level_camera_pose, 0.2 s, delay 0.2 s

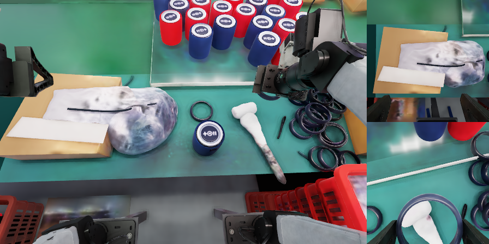R 254 413 290, 10 89 45, 98 -1 -20, 80. L -274 251 184, -2 89 46, 100 1 4, 92. Camera 555, 2 92 40, 100 -2 0
R564603323510589545598499480080 L431563296498589546600501504092

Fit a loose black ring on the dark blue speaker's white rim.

R538601305490588546597499523078
